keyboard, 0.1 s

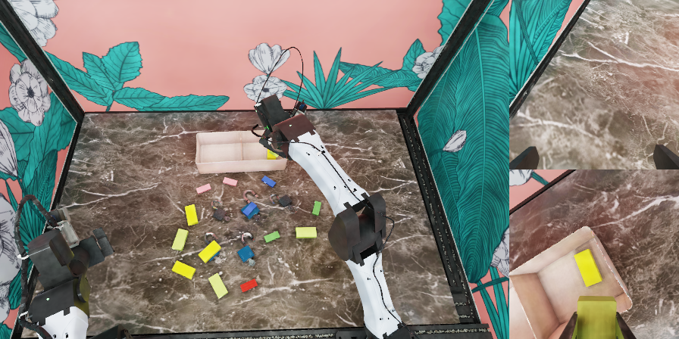R 77 791 537, 5 86 50, 87 21 -45, 28. L -416 782 244, -33 67 67, 90 0 43, 91. Camera 920, 0 87 49, 100 0 0

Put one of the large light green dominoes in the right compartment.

R> a9 f5 w7 i1 q3 j1 x12
